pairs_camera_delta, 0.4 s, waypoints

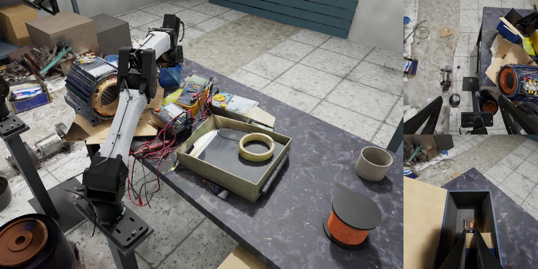R -127 -290 1233, -8 8 99, 99 -6 8, 17. L -530 -427 1050, 30 48 82, 75 41 -51, 95. Camera 635, 0 -77 -64

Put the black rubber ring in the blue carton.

R: position x=+1 y=-8 z=-6 rotation rx=+1.2 ry=+0.6 rz=+0.0 grip=+11 | L: position x=+0 y=+0 z=+0
